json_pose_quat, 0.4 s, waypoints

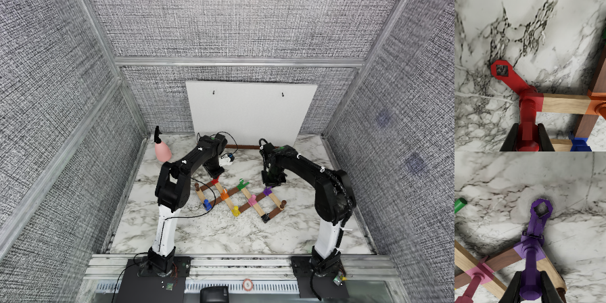R 327 -150 76, -1 1 -100, 5 -100 -1, 19. L 386 122 74, 0 -1 -100, -82 -57 0, 19. Camera -124 59 886, 64 0 -77, 0 -100 0
{"right": {"position": [0.327, -0.150, 0.076], "rotation": [0.005, -1.000, -0.023, 0.002], "gripper": 0.019}, "left": {"position": [0.386, 0.122, 0.074], "rotation": [0.005, 0.885, -0.465, 0.005], "gripper": 0.019}}

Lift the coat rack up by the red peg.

{"right": {"position": [0.328, -0.151, 0.076], "rotation": [0.001, -1.000, -0.023, 0.000], "gripper": 0.000}, "left": {"position": [0.386, 0.122, 0.073], "rotation": [0.003, 0.775, -0.633, 0.005], "gripper": 0.013}}
